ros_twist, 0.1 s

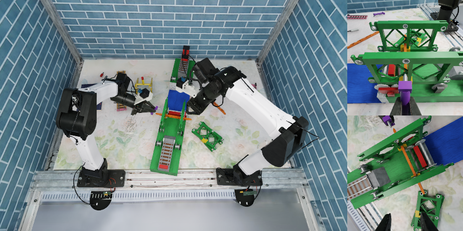R 236 -79 227, 9 39 -92, 79 -58 -18, 36. L 290 84 134, -17 -90 -39, -98 19 0, 9. Camera -171 13 890, 49 -3 -87, -1 -100 2

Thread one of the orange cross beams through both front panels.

right_twist: {linear: {x: -0.012, y: 0.070, z: 0.017}, angular: {x: -0.32, y: -0.05, z: -0.60}}
right_gripper: {position: 0.036}
left_twist: {linear: {x: 0.000, y: 0.000, z: 0.000}, angular: {x: 0.00, y: 0.00, z: 0.00}}
left_gripper: {position: 0.000}
